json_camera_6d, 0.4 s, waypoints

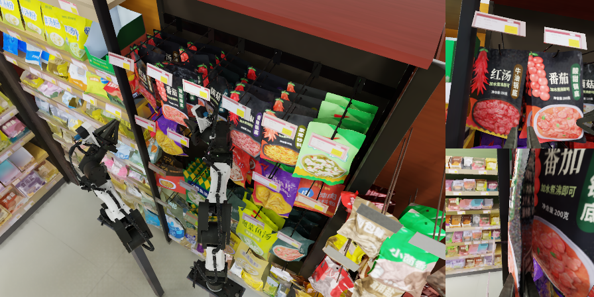R -130 -104 1179, -76 -54 36, 65 -61 46, 9. L -372 -88 1115, 52 -85 5, 77 44 -46, 9. Camera 2273, 0 -63 -77
{"right": {"position": [-0.130, -0.104, 1.179], "rotation": [0.028, -0.584, -0.812, 0.649, -0.607, 0.458], "gripper": 0.009}, "left": {"position": [-0.372, -0.088, 1.115], "rotation": [-0.373, -0.275, -0.886, 0.769, 0.443, -0.462], "gripper": 0.009}}

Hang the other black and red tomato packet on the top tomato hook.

{"right": {"position": [-0.122, -0.110, 1.185], "rotation": [0.012, -0.558, -0.830, 0.695, -0.592, 0.408], "gripper": 0.024}, "left": {"position": [-0.359, -0.077, 1.130], "rotation": [-0.345, -0.326, -0.880, 0.746, 0.473, -0.469], "gripper": 0.010}}
